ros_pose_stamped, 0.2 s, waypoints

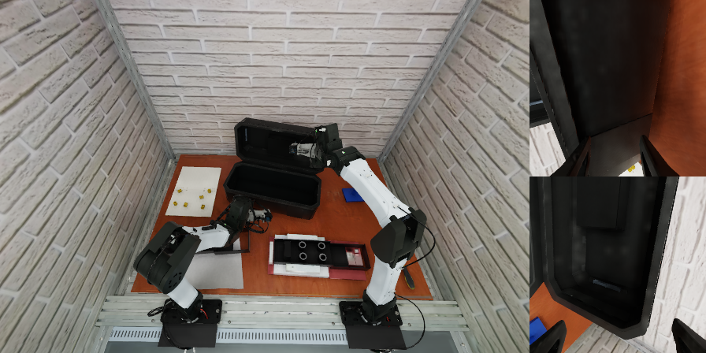R 517 -141 302, 83 -1 -56, 56 -1 83, 89. L 385 131 94, 84 -17 -51, -50 11 -86, 43. Camera -118 60 895, 63 0 -78, 1 -100 1
right_pose: {position: {x: 0.5174, y: -0.1406, z: 0.3024}, orientation: {x: 0.628, y: 0.620, z: 0.332, w: 0.332}}
right_gripper: {position: 0.0886}
left_pose: {position: {x: 0.3847, y: 0.1312, z: 0.0943}, orientation: {x: -0.548, y: 0.676, z: -0.380, w: 0.314}}
left_gripper: {position: 0.0433}

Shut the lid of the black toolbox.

right_pose: {position: {x: 0.5272, y: -0.1465, z: 0.2972}, orientation: {x: 0.625, y: 0.632, z: 0.321, w: 0.327}}
right_gripper: {position: 0.0894}
left_pose: {position: {x: 0.3849, y: 0.1300, z: 0.0944}, orientation: {x: -0.546, y: 0.677, z: -0.383, w: 0.313}}
left_gripper: {position: 0.0439}
